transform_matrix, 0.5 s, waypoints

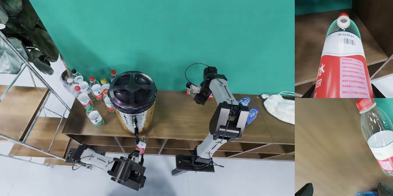R 371 -362 414, 21 -12 -97, 82 -52 24, 82. L 68 20 114, 86 -24 -45, -26 -97 1, 61. Camera -130 -30 1155, 54 1 -84, 5 -100 2
right matrix: 0.530 0.821 0.213 0.371 0.848 -0.516 -0.120 -0.362 0.011 0.244 -0.970 0.414; gripper: 0.082
left matrix: 0.434 -0.262 0.862 0.068 -0.107 -0.965 -0.239 0.020 0.895 0.012 -0.446 0.114; gripper: 0.061

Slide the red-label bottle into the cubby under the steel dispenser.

right matrix: 0.194 0.936 0.292 0.417 0.981 -0.184 -0.063 -0.390 -0.005 0.299 -0.954 0.406; gripper: 0.083
left matrix: 0.393 -0.105 0.913 0.120 -0.054 -0.994 -0.091 0.056 0.918 -0.013 -0.397 0.065; gripper: 0.059
